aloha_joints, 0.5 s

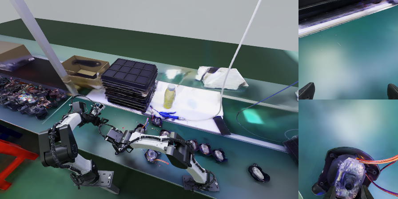R joints 73 128 105 -44 13 27, 184 180 65, 32 30 -90, 70 -72 1, 32. L joints 22 89 54 -29 40 51, 358 340 105, 56 -46 -69, -63 -78 2, 91. Camera -118 -3 831, 68 1 -73, 4 -100 2
[0.389, 1.558, 0.950, -0.499, 0.695, 0.887, 0.97, 1.279, 2.226, 1.828, -0.772, 0.221, 0.463, 0.34]

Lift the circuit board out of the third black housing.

[0.369, 1.562, 0.971, -0.538, 0.696, 0.848, 0.70, 1.274, 2.248, 1.830, -0.752, 0.219, 0.455, 0.33]
